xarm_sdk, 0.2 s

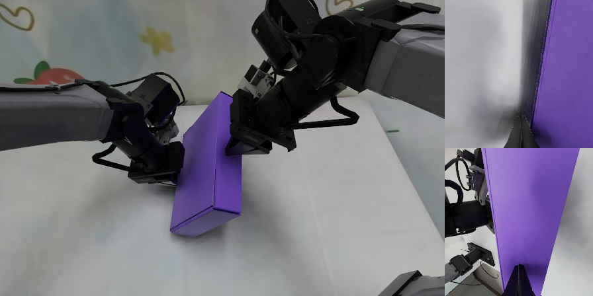R 259 -81 170, 1 51 -86, -9 -86 -51, 0. L 282 24 14, -7 -35 -93, -8 -93 36, 0. Camera 33 -24 541, 52 -9 -85, -8 -99 6
right.set_servo_cartesian([259.5, -80.8, 170.3, -149.4, 2.1, -4.6])
right.set_gripper_position(0)
left.set_servo_cartesian([281.7, 24.2, 13.7, 159.2, 2.0, -5.9])
left.set_gripper_position(0)

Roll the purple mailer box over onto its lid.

right.set_servo_cartesian([265.1, -57.9, 162.4, -151.4, 2.0, -5.6])
left.set_servo_cartesian([281.4, 43.2, 16.8, 159.3, 2.2, -5.8])
